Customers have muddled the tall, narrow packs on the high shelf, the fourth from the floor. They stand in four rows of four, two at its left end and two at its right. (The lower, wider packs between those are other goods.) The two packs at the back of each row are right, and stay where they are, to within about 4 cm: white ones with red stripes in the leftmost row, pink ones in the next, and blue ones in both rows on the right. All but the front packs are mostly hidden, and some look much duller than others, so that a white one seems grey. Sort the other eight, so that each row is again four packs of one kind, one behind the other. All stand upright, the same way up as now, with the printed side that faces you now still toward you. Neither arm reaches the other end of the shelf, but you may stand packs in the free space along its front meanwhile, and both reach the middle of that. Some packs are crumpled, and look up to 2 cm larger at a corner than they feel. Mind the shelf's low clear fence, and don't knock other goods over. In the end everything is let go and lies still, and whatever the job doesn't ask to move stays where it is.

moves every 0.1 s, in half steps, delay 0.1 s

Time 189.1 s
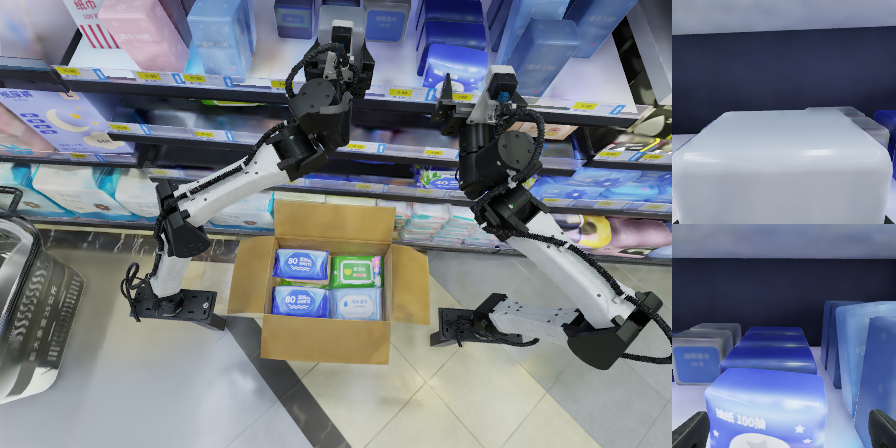C567 R556617372508482598600500492093 L503617396509485599600503492073

L450364478524500494486
L447358470525502492486
L447392466520502494493
L451430466514502499493
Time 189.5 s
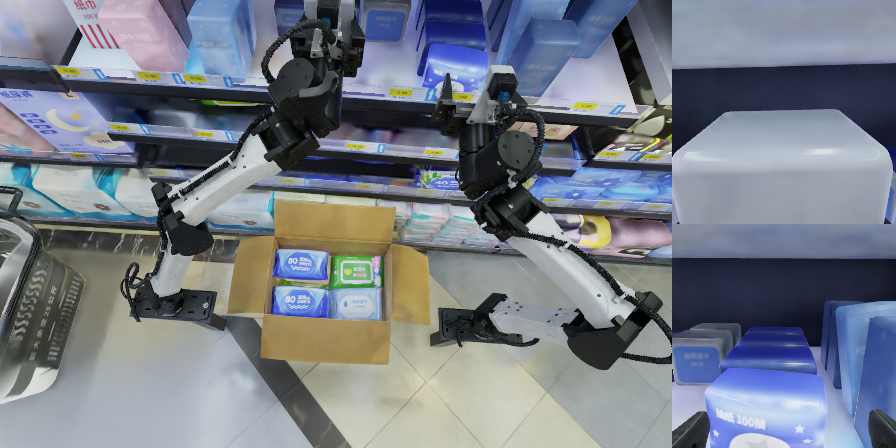C567 R556617372508482598600500492093 L497602395507477597600501493071

L451462464510502503493
L430450452512502495490
L398414434517502483490
L394382432522502470490
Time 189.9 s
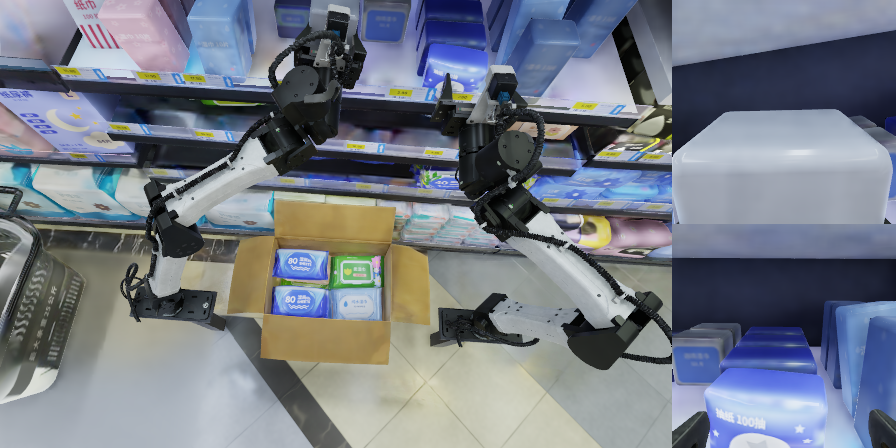C567 R556617372508482598600500492093 L499610395510483598599514492071

L405372438523502466490
L422382448521502466490
L417406445518502474490
L406424435516502479490
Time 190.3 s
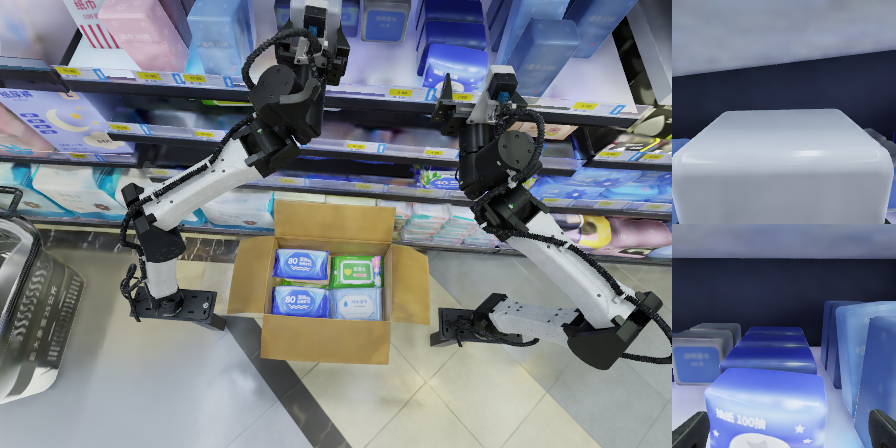C567 R556617372508482598600500492093 L492605392510480597599511492071

L389428425514502479490
L398412430518502474490
L413402441520500470490
L407414437520500470490
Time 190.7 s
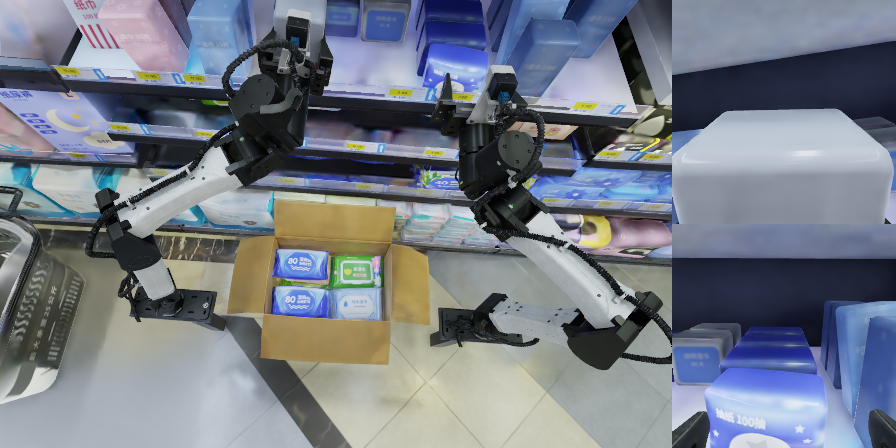C567 R556617372508482598600500492093 L484605388510480598599512492071

L398440432516500477490
L394448428512500481490
L378434432514502477490
L395424440516502473490
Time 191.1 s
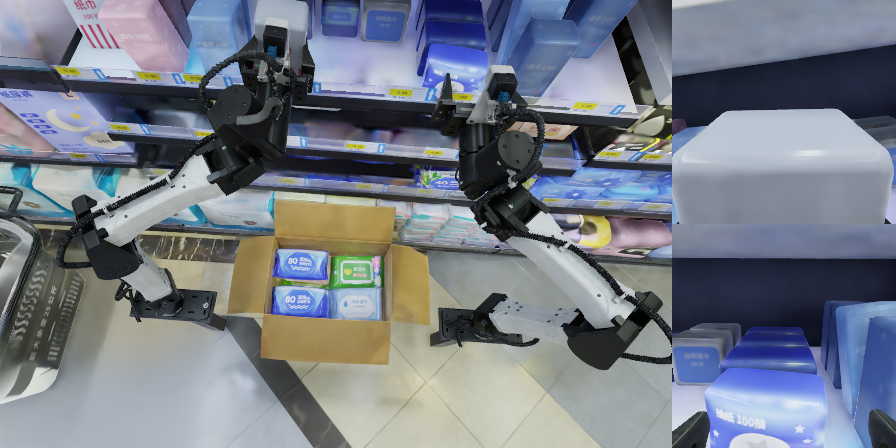C567 R556617372508482598600500492093 L477606384510480597599513493071

L387432447516502475490
L396442454514502477490
L385456465512502481490
L377454470512504481490
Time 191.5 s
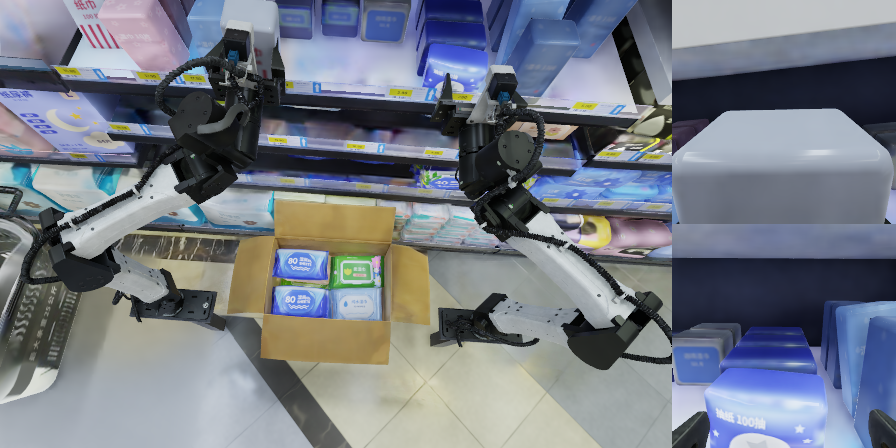C567 R556617372508482598600500492093 L465603379509478597599510493071

L373456470513504483490
L401456468513506483490
L409460467513508485490
L411468471511510487490
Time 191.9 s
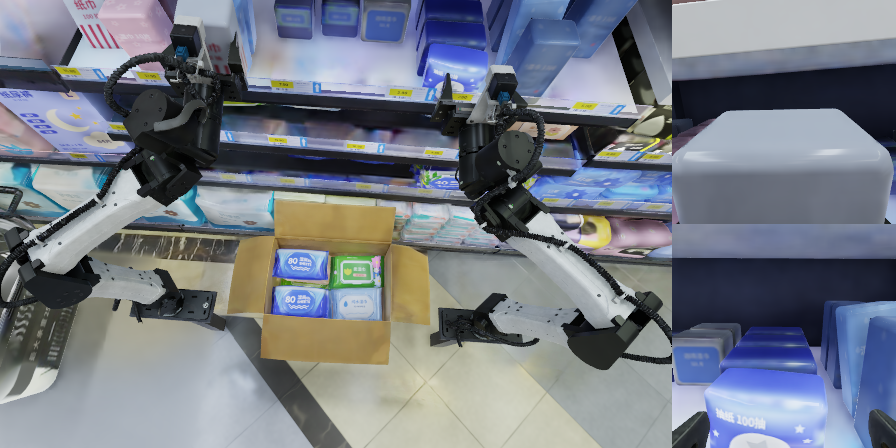C567 R556617372508482598600500492093 L450601379506477597600506496071

L400478474509508489490
L417472471509508489490
L417466465511510487490
L417466467513512487490
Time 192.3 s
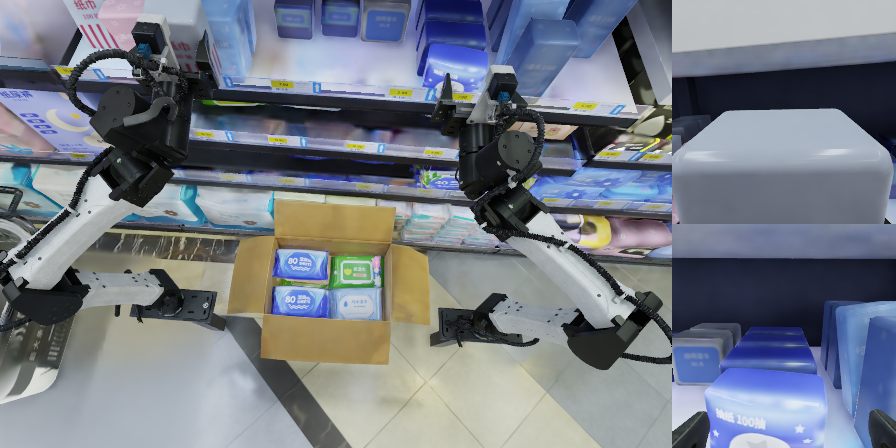C567 R556617372508482598600500492093 L438602381505478597600506496071

L401474470513510489490
L425472466513508489490
L431466462515512489490
L429464464515512489490
